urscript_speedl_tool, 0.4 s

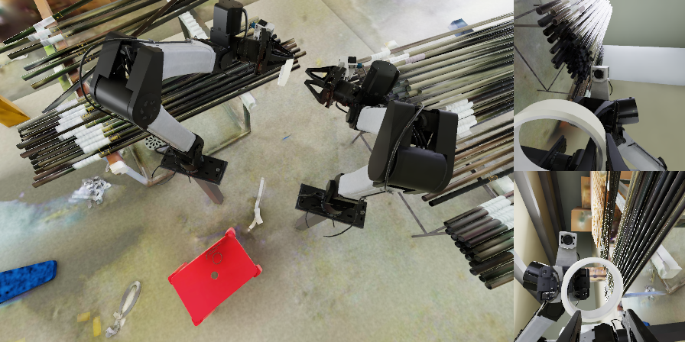R 153 531 478, -81 12 58, 12 99 -3, 42. L 89 489 508, 98 19 -2, 19 -98 2, 10. Camera 712, 0 94 34, 100 0 0

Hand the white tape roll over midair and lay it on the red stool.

speedl(in_tool([-0.018, -0.021, -0.003, 0.09, -0.14, 0.06]), a=5) # right
rq_move(143) # right
speedl(in_tool([-0.015, 0.053, -0.010, -0.16, -0.04, -0.01]), a=5) # left
rq_move(255) # left
